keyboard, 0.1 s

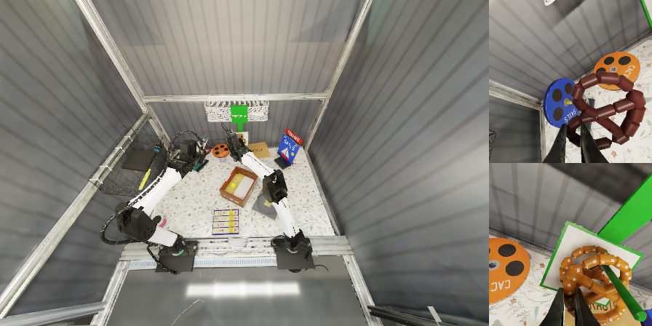R -69 658 714, -6 42 91, 91 -35 22, 12. L -279 593 584, -6 45 89, 81 54 -22, 14. Camera 901, -2 78 63, 100 2 0

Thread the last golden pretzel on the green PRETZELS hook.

R> z12 L> x14
